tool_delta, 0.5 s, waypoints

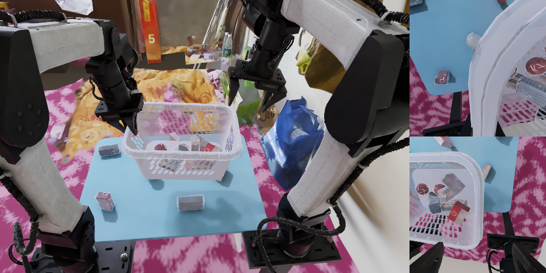R 115 334 476, -18 98 0, 98 18 0, 79. L -170 425 468, 17 99 -1, 99 -17 2, 15. Camera 670, 3 68 73, 100 -4 0

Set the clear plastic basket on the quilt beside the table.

R495501561500501500499 L502500500500501500485
